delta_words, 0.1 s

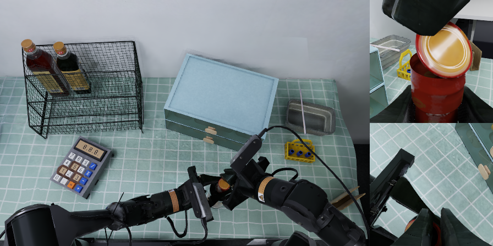R 112 662 173, -46 79 41, 67 0 74, 8. L 114 732 163, 94 17 30, 31 1 -95, 30. Camera 937, 1 90 43, 100 -1 0

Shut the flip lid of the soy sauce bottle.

R right 4 up 1 near 3 tipnear 2 tipright 2 close 1 L left 1 down 2 away 1 tipaway 0 close 30
